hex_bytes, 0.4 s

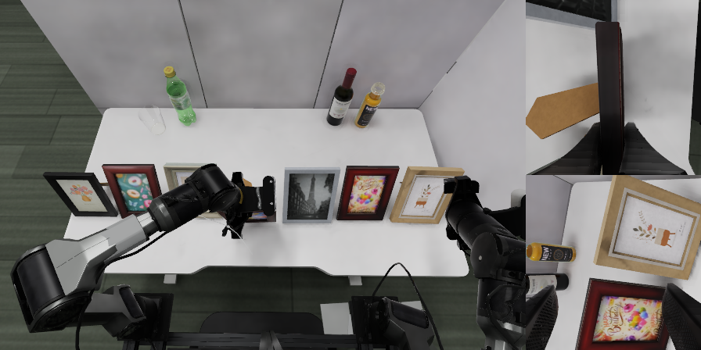R 394 557 215, 27 68 68, 21 65 -73, 71. L -45 645 223, 17 97 15, 2 15 -99, 14. Camera 848, -1 90 44, 100 1 0

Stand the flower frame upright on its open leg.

8008008008008008004367FE7FF8A97DF79B830FFF
